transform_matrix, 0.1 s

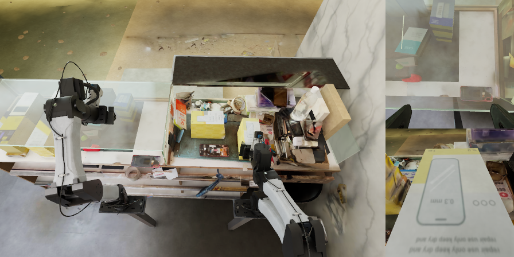R 281 -296 108, 88 -3 -47, -4 -100 0, 80. L 274 360 314, 50 2 -86, 2 -100 -1, 92. Camera -178 -28 940, 54 2 -84, 3 -100 -1
right matrix: 0.465 -0.037 0.885 0.281 -0.017 -0.999 -0.033 -0.296 0.885 0.000 -0.465 0.108; gripper: 0.080
left matrix: 0.864 0.023 0.503 0.274 0.017 -1.000 0.016 0.360 0.504 -0.005 -0.864 0.314; gripper: 0.092

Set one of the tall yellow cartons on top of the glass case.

right matrix: 0.439 -0.038 0.898 0.282 -0.012 -0.999 -0.036 -0.294 0.898 0.005 -0.439 0.138; gripper: 0.040
left matrix: 0.864 0.023 0.504 0.274 0.017 -1.000 0.016 0.360 0.504 -0.005 -0.864 0.314
